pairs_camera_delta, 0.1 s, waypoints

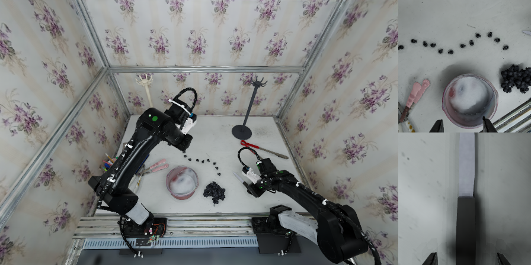R 284 298 863, -20 46 86, 78 -46 42, 49. L -63 48 684, 21 32 92, 84 43 -34, 36. Camera 874, 1 -65 -76

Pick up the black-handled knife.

R: position x=+1 y=+8 z=+9 rotation rx=+0.5 ry=+0.7 rz=+0.7 grip=-1 | L: rotation rx=+0.6 ry=+0.0 rz=-0.2 grip=-1
